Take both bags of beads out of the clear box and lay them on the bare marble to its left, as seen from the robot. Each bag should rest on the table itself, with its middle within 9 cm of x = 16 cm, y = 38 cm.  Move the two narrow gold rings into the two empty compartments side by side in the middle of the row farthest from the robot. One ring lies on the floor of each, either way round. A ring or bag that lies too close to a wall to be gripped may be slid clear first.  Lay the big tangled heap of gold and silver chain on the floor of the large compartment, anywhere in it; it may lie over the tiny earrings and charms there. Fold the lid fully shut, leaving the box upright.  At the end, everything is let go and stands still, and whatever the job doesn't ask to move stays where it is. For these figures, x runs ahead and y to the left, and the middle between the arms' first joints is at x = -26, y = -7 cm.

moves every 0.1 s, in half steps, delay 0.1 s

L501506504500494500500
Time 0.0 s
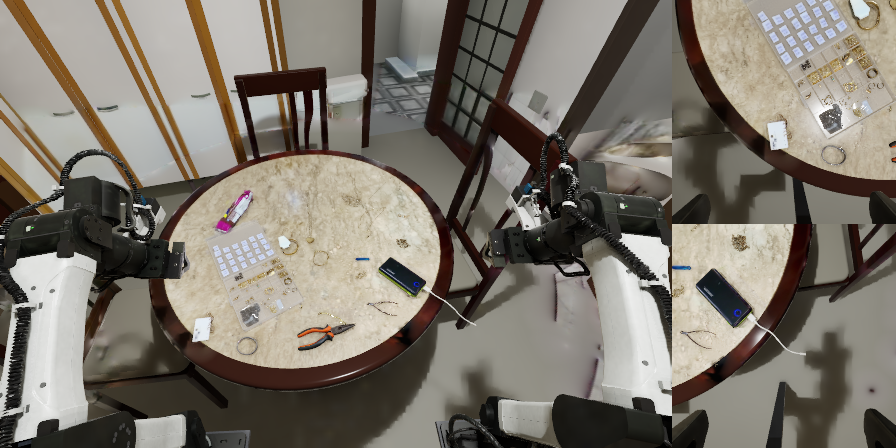C547 R581630341497589546600502503094 L406630337498589546600501501094

L503512508500488500500
L516530518497478495500
L527544526497472495500
L549574537491464493500
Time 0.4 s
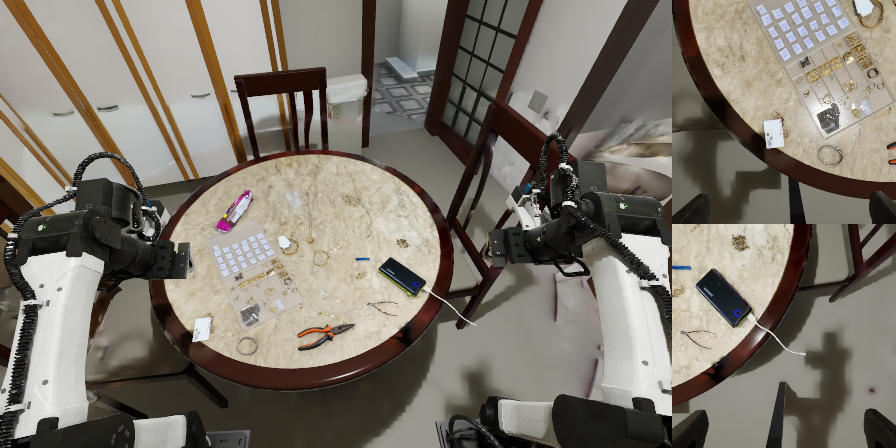C547 R581630341497589546600502503094 L408633338498590543600500505094

L566598544485458490500
L580616550480456487460
L583624552478454487460
L586626551478454487477
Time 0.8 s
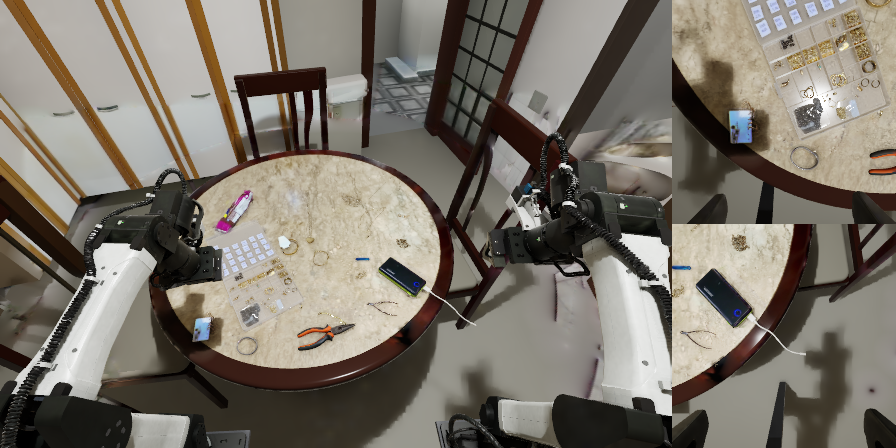C547 R581630341497589546600502503094 L422650342498595530598497518065

L588626547477456489495
L591626543477458489500
L591626541475460490500
L583622538477464491500
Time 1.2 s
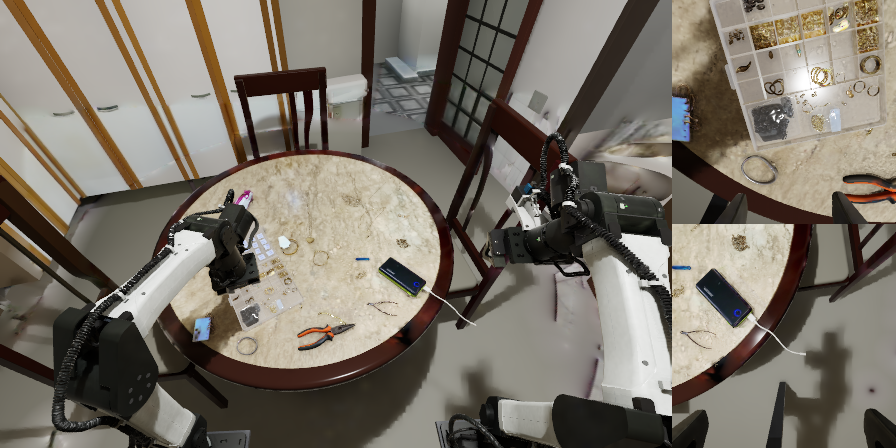C547 R581630341497589546600502503094 L437672349498599514594497534051

L580614536479470489500
L560590531487478490500
L545570527495486491500
L526544514497492493500
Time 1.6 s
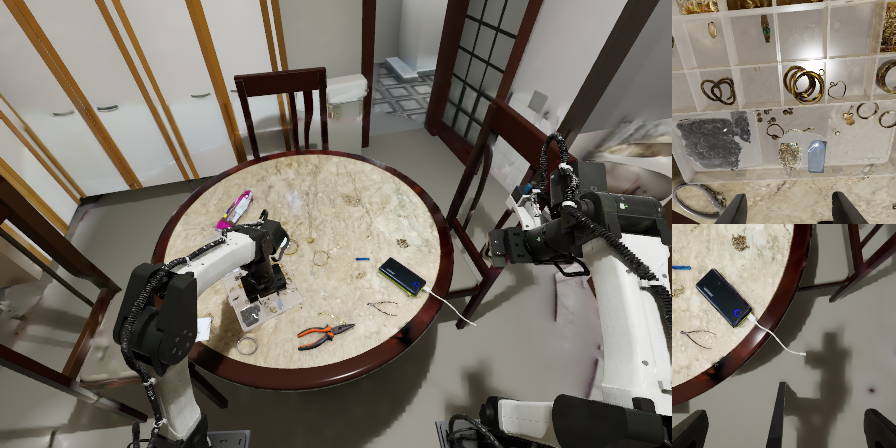C547 R581630341497589546600502503094 L447692353497600501589502545051

L514530502497496495500
L507520493494498497500
L506516487492498499500
L504516484492498499500
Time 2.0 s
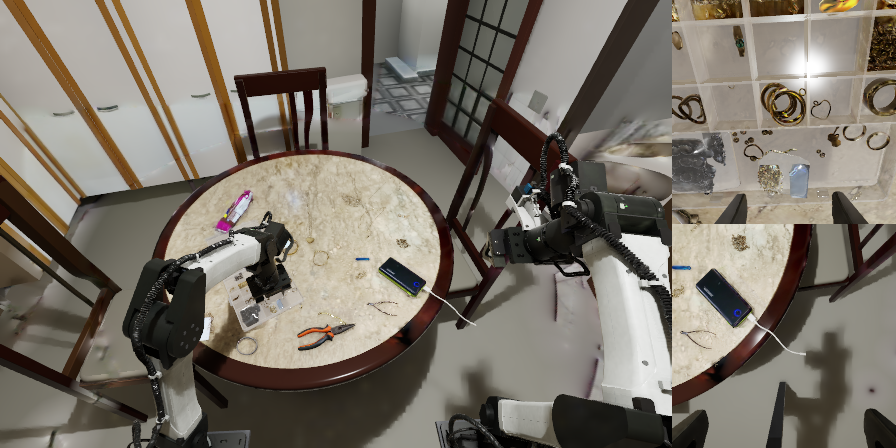C547 R581630341497589546600502503094 L449695356499600504588499547051

L505516482490498499500
L503516482490500499500
L503514482490500499500
L503512482492500501500
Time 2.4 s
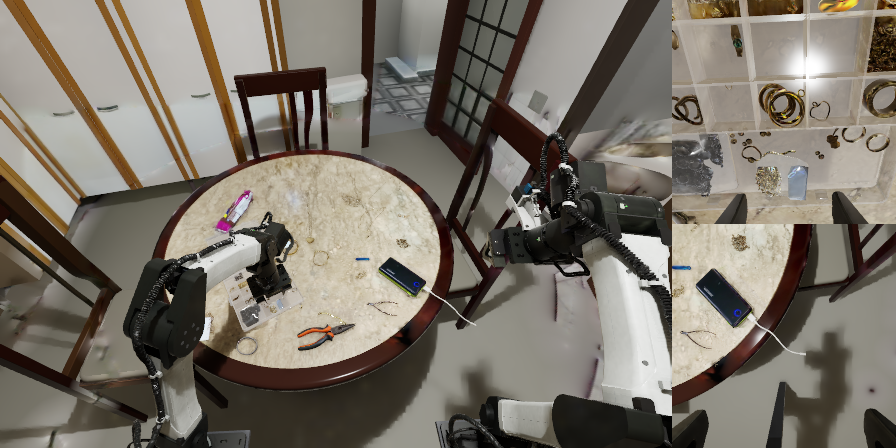C547 R581630341497589546600502503094 L449696356499600503588499548051

L502508486494500501500
L501502490
L499500494
L497500493
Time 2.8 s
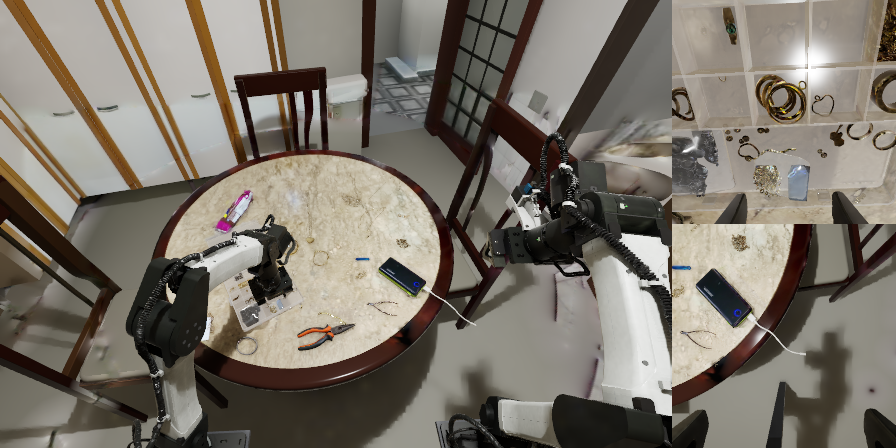C547 R581630341497589546600502503094 L450697355500600502588500547051

L497500493
L497500493
L497500493
L497500495
L497500495
hold
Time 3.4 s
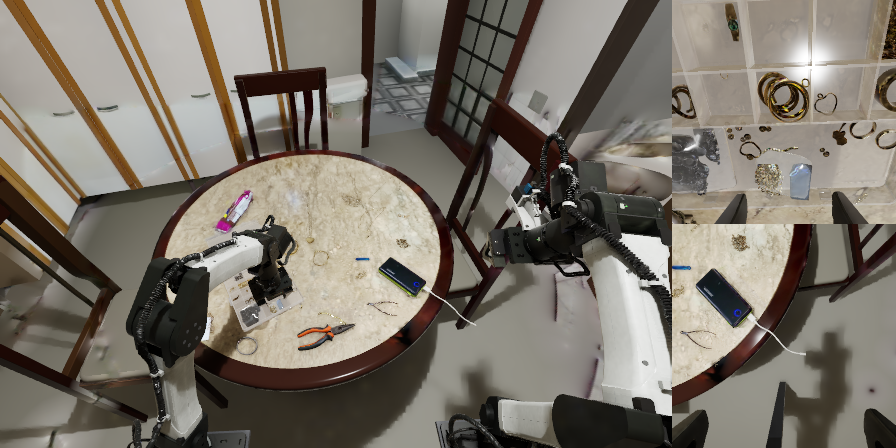C547 R581630341497589546600502503094 L450697354499600501588500548051

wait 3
L496502501
L492504501498502500500
L494510501
L496516499
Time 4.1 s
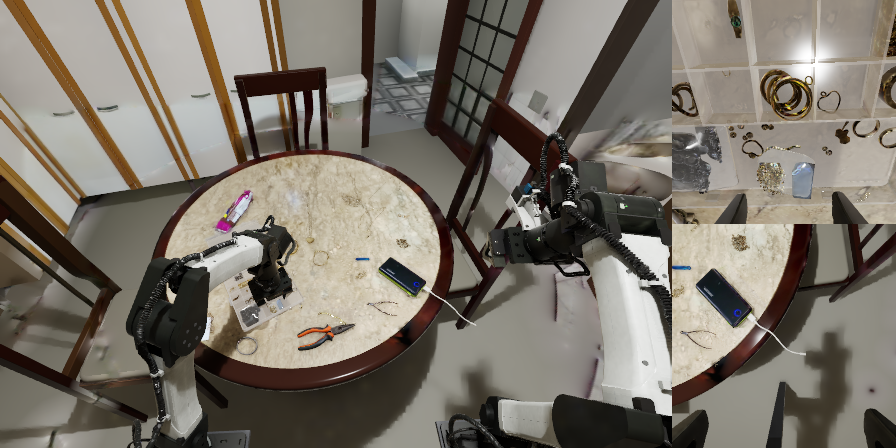C547 R581630341497589546600502503094 L450698354499600500588501548051

L496524499
L497528504
L501530510505504497500
L503528519509504495500
